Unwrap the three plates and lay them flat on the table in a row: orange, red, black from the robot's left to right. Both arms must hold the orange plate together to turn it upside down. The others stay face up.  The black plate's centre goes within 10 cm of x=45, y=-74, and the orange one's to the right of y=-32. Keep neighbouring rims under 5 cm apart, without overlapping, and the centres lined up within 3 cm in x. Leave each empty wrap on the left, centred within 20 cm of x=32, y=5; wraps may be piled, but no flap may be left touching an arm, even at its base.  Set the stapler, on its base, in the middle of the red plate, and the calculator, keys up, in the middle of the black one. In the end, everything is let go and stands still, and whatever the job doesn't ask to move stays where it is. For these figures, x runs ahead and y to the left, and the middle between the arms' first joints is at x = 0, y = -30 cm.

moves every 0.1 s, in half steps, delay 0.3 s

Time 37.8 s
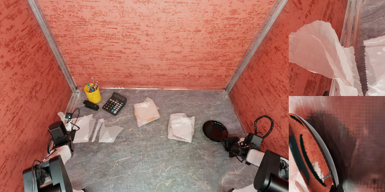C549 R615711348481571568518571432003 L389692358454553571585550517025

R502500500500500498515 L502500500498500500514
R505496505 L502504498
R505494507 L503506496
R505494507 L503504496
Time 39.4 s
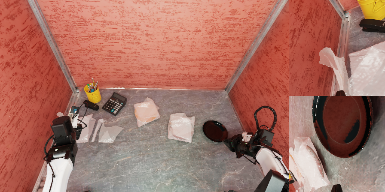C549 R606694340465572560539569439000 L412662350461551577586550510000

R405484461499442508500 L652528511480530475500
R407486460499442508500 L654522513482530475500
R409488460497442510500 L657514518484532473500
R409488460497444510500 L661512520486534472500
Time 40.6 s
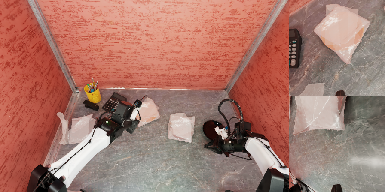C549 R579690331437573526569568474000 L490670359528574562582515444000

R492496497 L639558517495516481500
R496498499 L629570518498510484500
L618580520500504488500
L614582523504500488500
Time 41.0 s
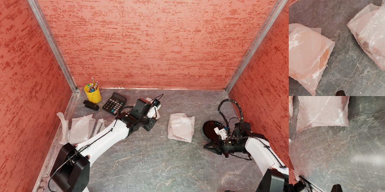C549 R578690330435571525566570474000 L514676363544574551572505431000

L579546524506496489500
L546512519508494489500
L518484517507494491500
L509476520507494491500
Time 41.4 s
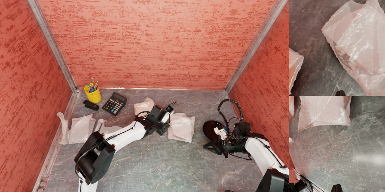C549 R577689329434571525566570474000 L532692364548575546568500427000

L506482515505494493500
L504488511505494495500
L503490509503496496500
L501494506
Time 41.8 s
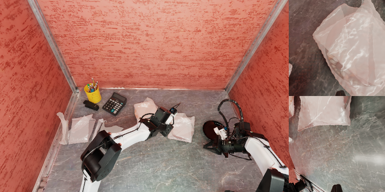C549 R577689329434571525566570474000 L536694364550573547568500427000

L502496502
hold
hold
hold
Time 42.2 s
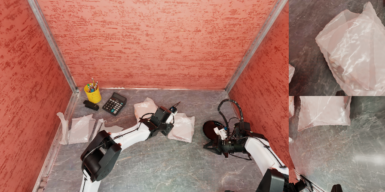C549 R577689329434571525566570474000 L537692365550571549570500428000

L518518515
L540536528
L538538528
L526562516497498504500
L515570506
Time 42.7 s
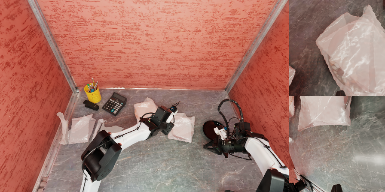C549 R577689329434571525566570474000 L538692367551570550570500429000

L511572506
L504576503
L500556498
L499540492
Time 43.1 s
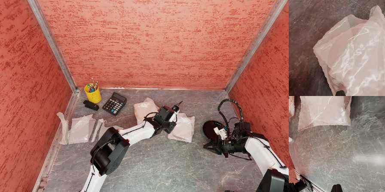C549 R577689329434571525566570474000 L542699372550571550571500430000

L483532493
L464534495
L450540494495502505500
L441532499495502503500
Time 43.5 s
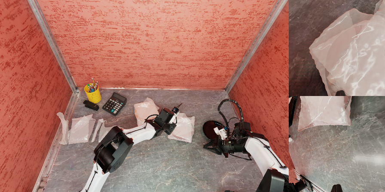C549 R577689329434571525566570474000 L543703373551569552571500430000

L438534497495504505500
L436540494495504507500
L453536487495506509500
L475528480495508507500
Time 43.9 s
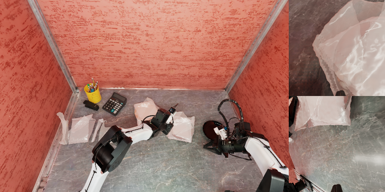C549 R577689329434571525566570474000 L539705375551568553572499431000

L493514477495510505500
L497510477495510503500
L481520481495510503500
L464530484495508503500
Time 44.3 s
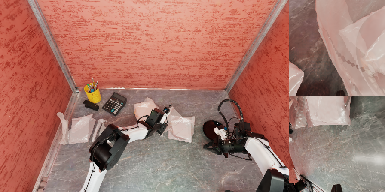C549 R577689329434571525566570474000 L532709376549569553574500432000

L468528485495508503500
L480518485496506501500
L478472470505500505500
L465444448511492510500
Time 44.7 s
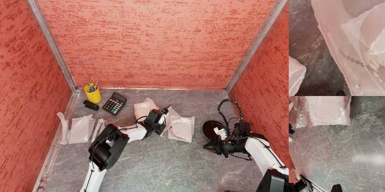C549 R577689329434571525566570474000 L529712376549570552573500431000

L454424430514484514500
L458408431520480517500
L471418423521472521500
L472440417520464529500
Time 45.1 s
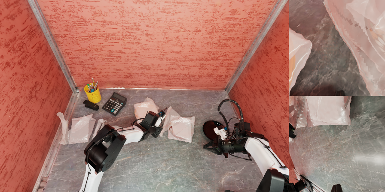C549 R577689329434571525566570474000 L523710371545572553574503432000

L476456416517458533500
L476464419519454535500
L487466452519452535540
L504458484523450532540
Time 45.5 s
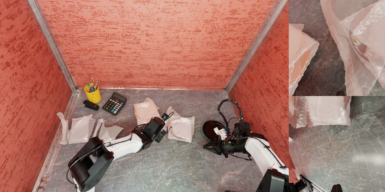C549 R577689329434571525566570474000 L524694359536567565578517440000

L524460516522454528540
L519490523518458529540
L505512519511466532540
L487518508506474527520
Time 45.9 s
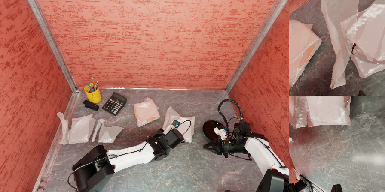C549 R577689329434571525566570474000 L531685350518562576584531455043

L487510506507480523500
L495504503507484521500
L506502503507486519500
L504508501505486519500
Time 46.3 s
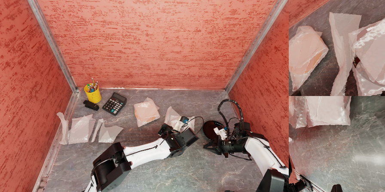C549 R577689329434571525566570474000 L536684354502558581586540470085

L498512500505488519500
L494512499503488519500
L494512499503490519500
L498510500504490517500
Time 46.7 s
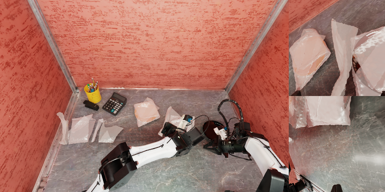C549 R577689329434571525566570474000 L540682356496556583587543475085

L496510497504492517500
L490514497504492515500
L485516494502494514500
L485516494502494514500
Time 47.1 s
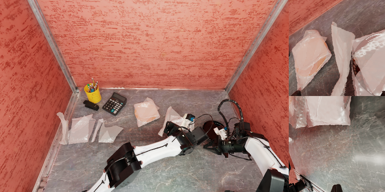C549 R577689329434571525566570474000 L542681357492555583586546478085

L486514496502496512500
L488514496502496512500
L491514495502498510500
L492510497501498508500
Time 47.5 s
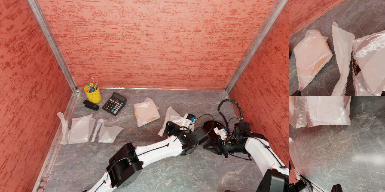C549 R577689329434571525566570474000 L542682357490554584586547480085

L496504497
L496502499
hold
hold
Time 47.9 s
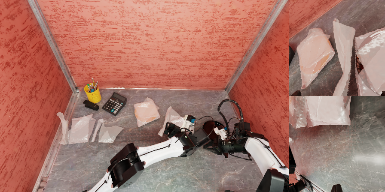C549 R577689329434571525566570474000 L541683356487553584584551481085

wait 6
L499510522
L496524542
L496534554
L491544559
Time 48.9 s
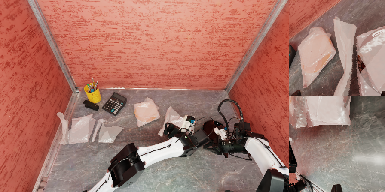C549 R577689329434571525566570474000 L540683356486553584583552481085

L490548551
L495540530495504503500
L499536520495506503500
L502536516495506503500
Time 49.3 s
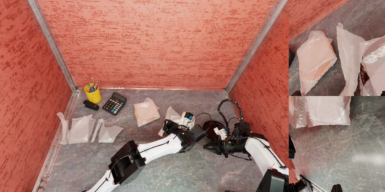C549 R577689329434571525566570474000 L539685363485551585585551484085

L497538520493506503500
L493542521493504505500
L491540521493504505500
L493540519493504505500
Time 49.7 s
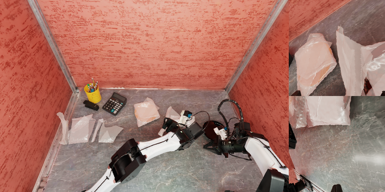C549 R577689329434571525566570474000 L540687367486550585585550484085

L495538517493504503500
L496536514493504503500
L497532508493504503500
L497526504493504503500
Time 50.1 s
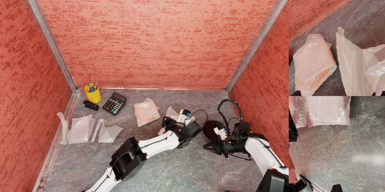C549 R577689329434571525566570474000 L539689370486550585585551484085

L498526502493504503460
L498526502493504503460
L498526502493504503460
L498524502493504503460
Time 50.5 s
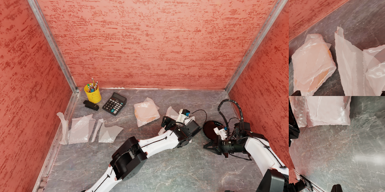C549 R577689329434571525566570474000 L539690371486550585585551484076

L496518501495502503463
L498510502498502502484
L498510500498502502486
L498508500498502500486
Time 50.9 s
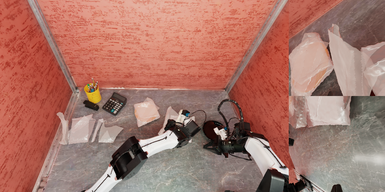C549 R577689329434571525566570474000 L539692371486552584584551482016

L496510499498500500486
L496510499
L496508497
L496508497
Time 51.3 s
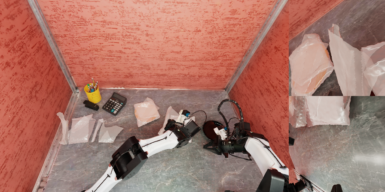C549 R577689329434571525566570474000 L539692371487551585583552482015

L496508497
L496508497
L496508497
L496508497
L496510497
L481508491493500483490
L468508485489502468490
L449510466485504455490
L443512451481506451490
L439512434480510457490
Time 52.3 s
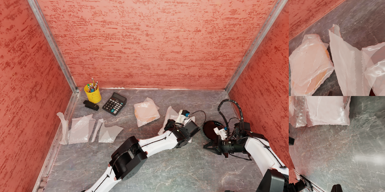C549 R577689329434571525566570474000 L538692371489551585586549482015

L446508427480512459490
L463504438483514467490
L462500442485514467490
L454498444485514467490
